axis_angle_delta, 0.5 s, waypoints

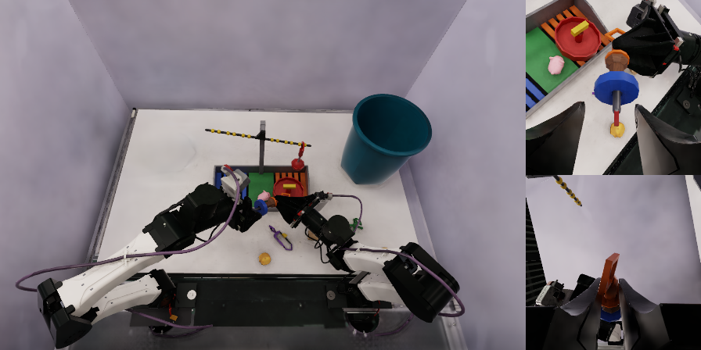R 241 -47 209, 70 70 8, -21 31 -93, 15. L 196 33 244, 52 -75 -42, -69 -65 31, 50. Camera -116 20 987, 49 -2 -87, 0 -100 2

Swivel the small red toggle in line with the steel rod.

right position: -0.1 0.1 -0.5; rotation: -0.60 0.79 0.13 1.3; gripper: 0.0
left position: 0.3 -0.5 0.9; rotation: -0.88 -0.48 0.00 2.3; gripper: 6.4
